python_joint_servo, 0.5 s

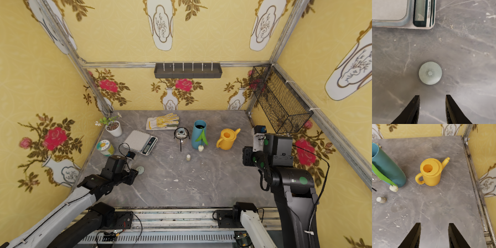R joints -5 46 69 -68 -1 0, 212 -324 293, 70 -6 -71, -8 -100 0, 34. L joints -21 48 25 -35 -1 -3, 209 228 79, 51 -17 -85, -30 -95 1, 33. Camera -60 -59 800, 64 0 -77, -1 -100 -1
right.servo_j([-0.089, 0.807, 1.199, -1.179, -0.011, -0.005])
right.gripper.move(0.034)
left.servo_j([-0.375, 0.832, 0.443, -0.614, -0.025, -0.056])
left.gripper.move(0.033)

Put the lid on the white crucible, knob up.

left.servo_j([-0.347, 0.805, 0.382, -0.548, -0.021, -0.025])
left.gripper.move(0.032)
